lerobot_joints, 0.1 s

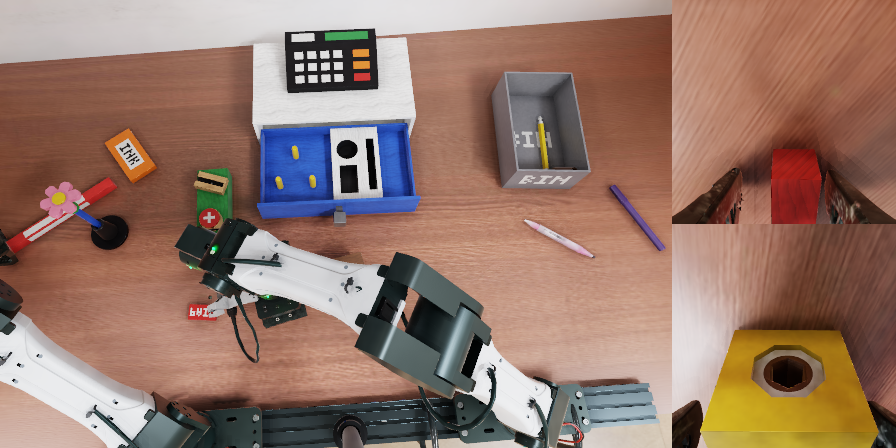R joints 60 134 106 -70 7 -40, 217 102 37, 3 -19 -98, 98 20 0, 78. L joints 48 145 121 -65 1 -76, 323 613 15, 1 0 -100, 82 57 1, 37. Camera 72 30 786, 32 -2 -95, -7 -100 0
{"right_j1.pos": 60.1, "right_j2.pos": 133.6, "right_j3.pos": 105.6, "right_j4.pos": -69.8, "right_j5.pos": 6.9, "right_j6.pos": -40.1, "right_grip.pos": 81, "left_j1.pos": 48.1, "left_j2.pos": 144.6, "left_j3.pos": 120.8, "left_j4.pos": -65.5, "left_j5.pos": 0.5, "left_j6.pos": -76.1, "left_grip.pos": 39}

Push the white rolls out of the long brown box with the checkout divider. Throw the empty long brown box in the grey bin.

{"right_j1.pos": 60.0, "right_j2.pos": 133.6, "right_j3.pos": 105.5, "right_j4.pos": -69.8, "right_j5.pos": 6.6, "right_j6.pos": -39.9, "right_grip.pos": 81, "left_j1.pos": 48.1, "left_j2.pos": 144.6, "left_j3.pos": 120.8, "left_j4.pos": -65.4, "left_j5.pos": 0.5, "left_j6.pos": -75.9, "left_grip.pos": 40}
